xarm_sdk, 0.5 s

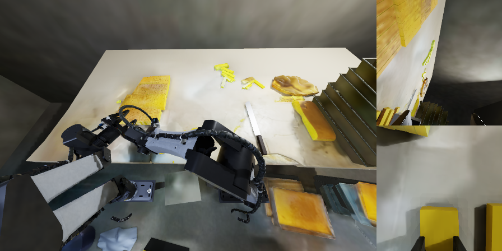R 236 140 21, 41 7 -91, 19 -98 1, 28. L 302 256 160, 86 -50 -12, 23 16 96, 58. Camera 45 -15 571, 46 1 -89, 0 -100 -1
right.set_servo_cartesian([236.2, 140.3, 20.6, 179.6, -24.7, 10.9])
right.set_gripper_position(256)
left.set_servo_cartesian([301.6, 255.5, 160.2, 97.1, 14.6, 61.3])
left.set_gripper_position(533)

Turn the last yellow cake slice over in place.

right.set_servo_cartesian([238.5, 145.2, 18.1, 181.5, -25.3, 10.1])
right.set_gripper_position(358)
left.set_servo_cartesian([301.4, 255.4, 160.0, 97.2, 14.6, 61.4])
left.set_gripper_position(550)
